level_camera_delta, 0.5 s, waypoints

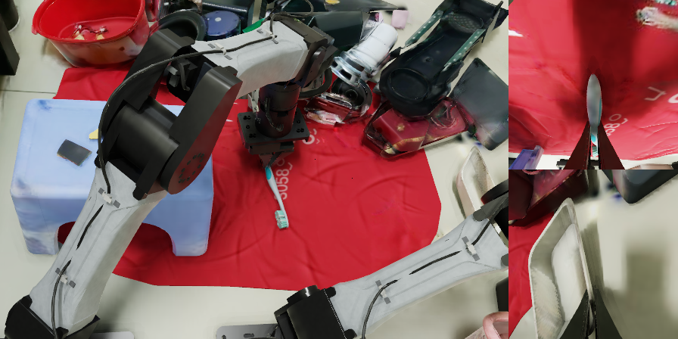R 511 691 368, -31 84 45, 95 28 14, 8. L 113 690 427, 4 99 -15, 98 -1 21, 10. Camera 711, 11 85 51, 99 -13 0

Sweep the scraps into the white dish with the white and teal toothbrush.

R496458501501500501492 L500500500500500500490
